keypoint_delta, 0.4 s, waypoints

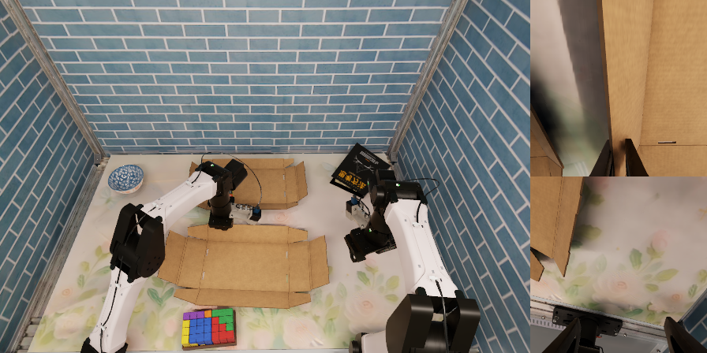R 260 725 351, -1 100 -2, 94 1 34, 73. L -122 843 499, 0 100 0, -4 0 -100, 12. Camera 895, 0 77 64, 100 0 0

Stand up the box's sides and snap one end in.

R500500500496500499504500501 L503496478500500516498499492
